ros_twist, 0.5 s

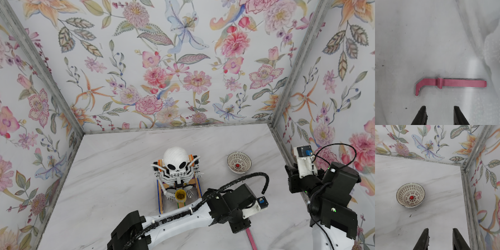R 281 -392 275, 88 -1 -47, 6 -99 12, 26. L 181 -234 99, 7 -53 -85, -98 -18 3, 31. Camera -60 -28 866, 70 -3 -72, -6 -100 -2

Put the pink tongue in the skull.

right_twist: {linear: {x: -0.001, y: 0.001, z: 0.003}, angular: {x: 0.00, y: -0.01, z: -0.01}}
right_gripper: {position: 0.026}
left_twist: {linear: {x: -0.015, y: 0.006, z: -0.024}, angular: {x: 0.06, y: 0.01, z: -0.06}}
left_gripper: {position: 0.032}
